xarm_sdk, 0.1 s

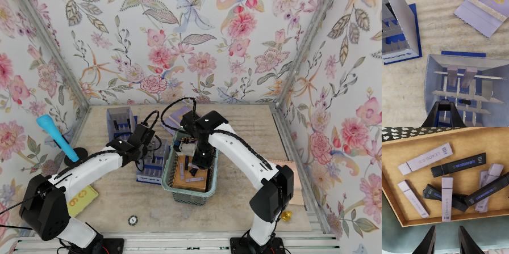R 248 -104 203, 3 2 -100, 95 -31 2, 28. L 358 146 140, 60 5 -80, -6 -99 -10, 13. Camera -123 -61 884, 63 0 -78, 0 -100 -1
right.set_servo_cartesian([248.5, -103.6, 202.5, 178.9, -1.4, 71.8])
right.set_gripper_position(259)
left.set_servo_cartesian([358.2, 146.5, 140.1, -172.8, -36.1, -7.5])
left.set_gripper_position(117)

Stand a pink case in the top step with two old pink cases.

right.set_servo_cartesian([248.0, -105.0, 203.7, 178.9, -1.3, 71.6])
right.set_gripper_position(254)
left.set_servo_cartesian([360.2, 155.8, 145.9, -171.3, -37.8, -7.5])
left.set_gripper_position(73)
